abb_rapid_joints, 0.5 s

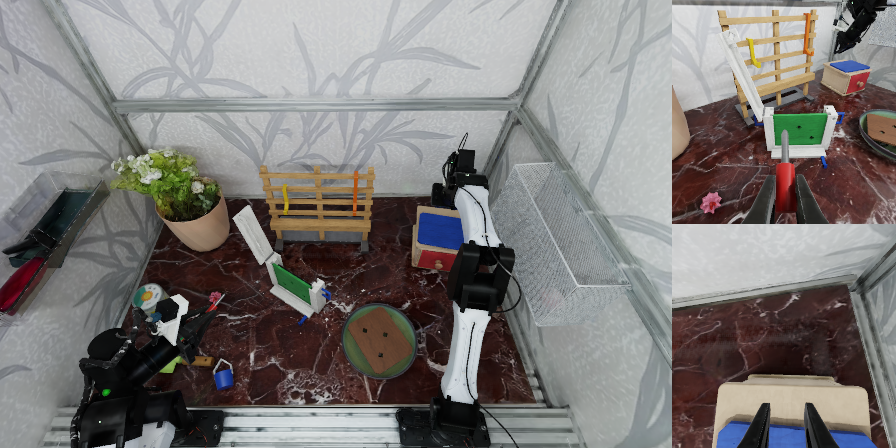R joints -8 133 128 -51 -1 -1, 583 -390 161, 57 -8 -82, -14 -99 0, 22. L joints 10 8 23 -31 43 11, 185 217 231, 80 -56 -21, -58 -82 0, 12. Camera -111 -71 898, 63 1 -78, 0 -100 -1
T_ROB_R: MoveAbsJ [-7.8,133.0,127.8,-50.6,-1.0,-0.6], vmax, fine, tool0;
T_ROB_R: g_MoveTo 21.5;
T_ROB_L: MoveAbsJ [9.5,8.4,22.9,-31.3,42.9,11.0], vmax, fine, tool0;
T_ROB_L: g_MoveTo 12.3;

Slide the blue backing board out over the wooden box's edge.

T_ROB_R: MoveAbsJ [-7.9,133.1,127.2,-50.7,-1.2,-0.8], vmax, fine, tool0;
T_ROB_R: g_MoveTo 22.1;
T_ROB_L: g_MoveTo 0.0;
